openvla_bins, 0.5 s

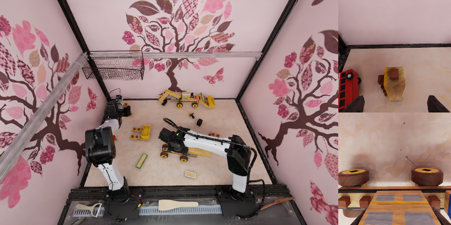R 52 221 835, 5 40 92, 98 14 -11, 63. L -324 -36 984, 0 -39 92, 100 1 1, 71. Camera 887, 0 -63 -77

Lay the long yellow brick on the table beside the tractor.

128 128 128 128 128 128 137 127 126 136 127 128 126 194
